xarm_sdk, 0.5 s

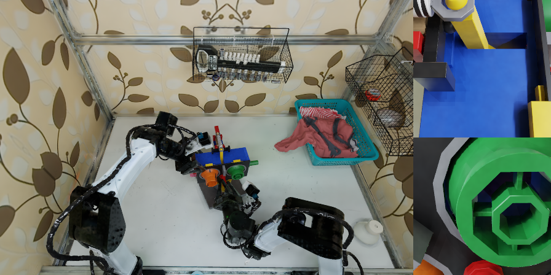R 286 4 134, 99 16 -1, 11 -68 -72, 27. L 337 89 201, 12 -69 -71, -99 -17 -1, 65. Camera -120 54 893, 63 2 -78, 1 -100 -2
right.set_servo_cartesian([285.8, 4.3, 134.3, -90.4, -43.6, -80.6])
right.set_gripper_position(242)
left.set_servo_cartesian([337.3, 89.2, 201.4, -179.5, -44.8, -80.6])
left.set_gripper_position(592)

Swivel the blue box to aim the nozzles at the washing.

right.set_servo_cartesian([247.2, -47.3, 142.6, -100.1, -57.8, -74.6])
right.set_gripper_position(243)
left.set_gripper_position(570)
